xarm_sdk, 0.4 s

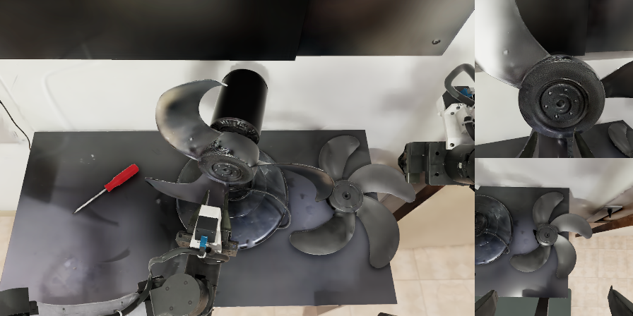R 280 -351 413, 47 1 -88, 2 -100 0, 92. L 237 13 354, 98 -19 7, -19 -98 -2, 28. Camera -4 -6 1018, 43 -3 -90, -2 -100 2
right.set_servo_cartesian([280.0, -351.2, 412.6, -180.0, -28.2, 1.4])
right.set_gripper_position(850)
left.set_servo_cartesian([236.8, 13.2, 354.4, -17.4, -85.7, -173.4])
left.set_gripper_position(256)

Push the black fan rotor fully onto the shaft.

left.set_servo_cartesian([238.9, 10.7, 358.3, -8.9, -85.5, -182.1])
left.set_gripper_position(251)
